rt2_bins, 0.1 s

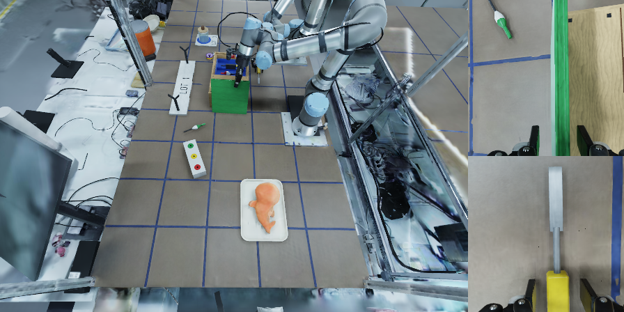R 250 -140 20, 1 0 -100, 100 -3 1, 44. L 424 205 200, 23 25 -94, -3 -97 -26, 40. Camera 455 1131 1014, -2 -48 -87, -100 -1 3

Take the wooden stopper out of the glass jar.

0 128 128 130 128 128 128 122 127 128 131 128 128 128 135
